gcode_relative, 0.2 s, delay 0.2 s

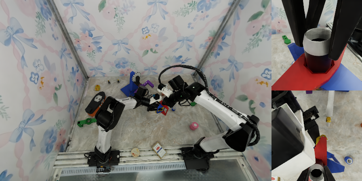R 275 -104 224, 30 32 -90, 69 -72 -3, 21. L 279 -90 149, -25 -93 -26, -97 25 2, 29. Camera -123 113 859, 62 -3 -78, -5 -100 1

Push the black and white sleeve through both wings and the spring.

T1 G91 G1 X0.0 Y0.5 Z-5.5 A0.0 B0.0 C0.0 S0.0
T2 G91 G1 X-0.4 Y0.0 Z-0.1 A0.0 B0.0 C0.0 S0.1
